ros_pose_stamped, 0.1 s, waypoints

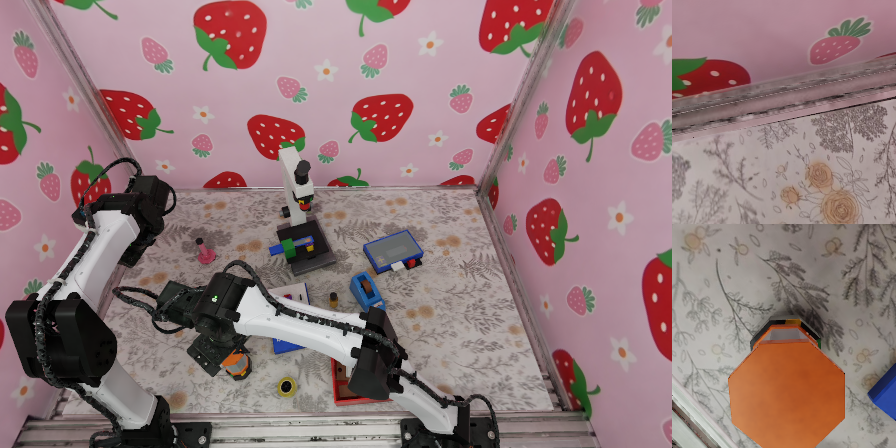R 142 150 171, 15 19 -97, 79 -62 0, 84. L 342 422 219, 16 68 -71, 98 -22 1, 42. Camera -141 -67 884, 64 -1 -77, -2 -100 -1
right_pose: {position: {x: 0.1423, y: 0.1504, z: 0.1713}, orientation: {x: -0.892, y: -0.435, z: -0.109, w: 0.054}}
right_gripper: {position: 0.0839}
left_pose: {position: {x: 0.3422, y: 0.4220, z: 0.2187}, orientation: {x: -0.722, y: -0.579, z: -0.297, w: 0.235}}
left_gripper: {position: 0.0418}

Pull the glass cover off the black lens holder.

right_pose: {position: {x: 0.1455, y: 0.1542, z: 0.1485}, orientation: {x: -0.892, y: -0.435, z: -0.109, w: 0.054}}
right_gripper: {position: 0.0838}
left_pose: {position: {x: 0.3426, y: 0.4211, z: 0.2186}, orientation: {x: -0.722, y: -0.579, z: -0.298, w: 0.235}}
left_gripper: {position: 0.0423}
